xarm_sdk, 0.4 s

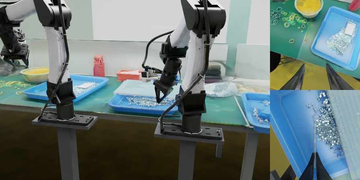R 209 -93 47, 14 32 -94, 93 -35 2, 3. L 182 531 179, 55 16 -82, 28 -96 0, 51. Camera -807 -226 418, 93 22 -30, 23 -97 0
right.set_servo_cartesian([209.2, -92.6, 47.1, 179.0, -20.1, 69.5])
right.set_gripper_position(29)
left.set_servo_cartesian([182.5, 531.4, 179.4, -179.8, -34.9, 16.2])
left.set_gripper_position(473)

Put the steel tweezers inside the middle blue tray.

right.set_servo_cartesian([203.2, -91.8, 18.6, 180.8, -17.6, 69.2])
right.set_gripper_position(0)
left.set_servo_cartesian([182.6, 531.3, 179.1, -179.8, -34.8, 16.2])
left.set_gripper_position(472)
